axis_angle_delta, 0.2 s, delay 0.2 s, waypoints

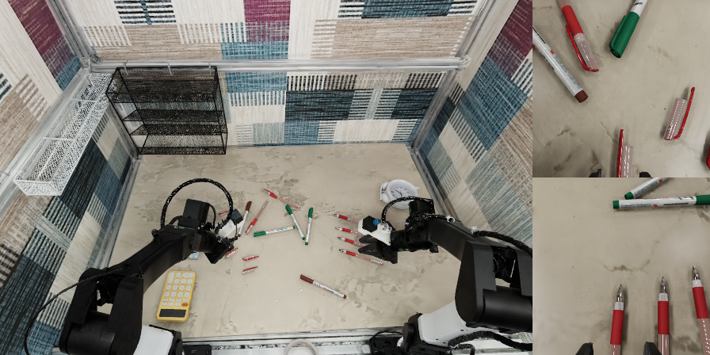R 269 -235 71, 23 70 -67, 95 -30 0, 31. L 289 172 65, 30 -44 -84, -81 -58 1, 22. Camera -113 56 880, 63 -1 -78, -3 -100 -1

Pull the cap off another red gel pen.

right position: 3.4 3.1 1.5; rotation: -0.03 0.03 1.00 1.1; gripper: 3.1
left position: 2.3 -1.8 1.0; rotation: 0.05 0.05 1.00 9.6; gripper: 2.2
